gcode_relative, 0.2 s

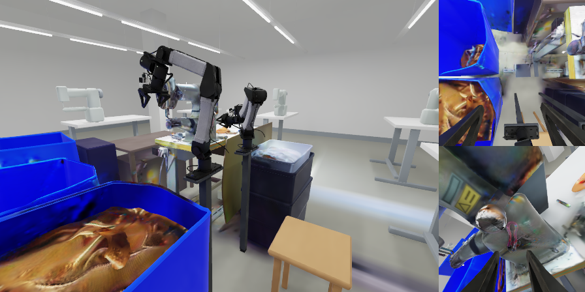R 292 -336 165, 99 -1 -15, -11 -70 -70, 45. L 283 276 320, 48 0 -88, 0 -100 0, 92. Camera -524 910 369, 53 -81 -26, -84 -55 0

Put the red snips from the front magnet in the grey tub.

T1 G91 G1 X-0.3 Y-0.3 Z0.2 A0.0 B0.0 C0.0 S44.2
